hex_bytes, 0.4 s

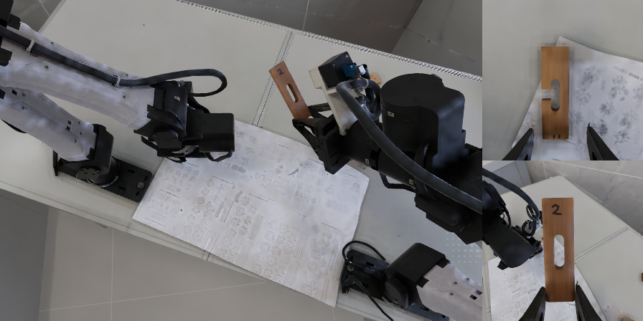R 100 468 259, -58 53 62, 76 6 65, 27. L -109 691 319, 0 94 35, 100 0 1, 51. Camera 715, 0 93 38, 100 0 0

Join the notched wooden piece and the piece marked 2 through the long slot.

800800800800800800FFF8027FF7F9800800800767
